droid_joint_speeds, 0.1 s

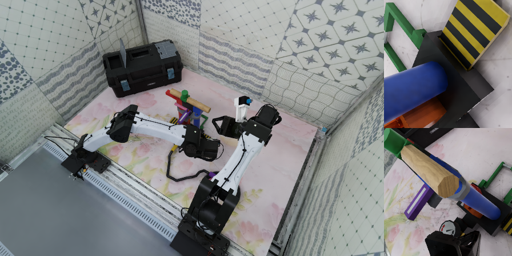R joints -1 84 79 -57 -57 -15, 324 -170 272, 25 84 -48, 58 -53 -62, 49. L joints -64 141 120 -72 -45 -6, 314 -59 68, 61 33 -72, -61 -39 -69, 0. Camera -131 -339 964, 46 30 -84, 54 -84 0

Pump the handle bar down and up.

[0.11, 0.36, 0.37, -0.22, -0.11, -0.83, 0.45, 0.00, -0.01, -0.01, 0.02, 0.00, 0.02, 1.00]
